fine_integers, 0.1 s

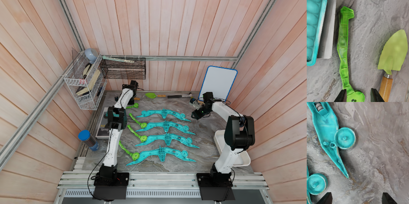R 422 -262 95, 31 24 -92, 61 -79 0, 58. L 558 277 75, 30 33 -90, 92 15 36, 29. Camera -128 67 886, 65 -1 -76, 0 -100 1
42171,-26194,9453,-27995,-9545,-5732,5760,55798,27669,7510,19092,23568,7045,2870

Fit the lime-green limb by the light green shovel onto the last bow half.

42154,-26189,9455,-27990,-9557,-5732,5784,54946,28434,7507,19324,23909,7004,2980
